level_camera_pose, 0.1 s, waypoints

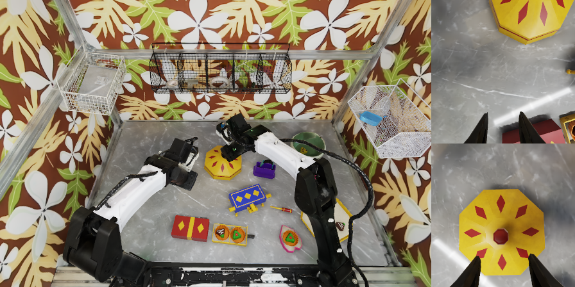R 54 777 572, -30 88 37, 77 0 64, 51. L -105 754 429, 17 92 36, 91 0 -42, 34. Camera 888, 0 78 63, 100 0 0
R514694393470588537577500564051 L474689357517592536591500458034

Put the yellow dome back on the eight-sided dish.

R511697396469588537577500564051 L474688357516592536591501458035
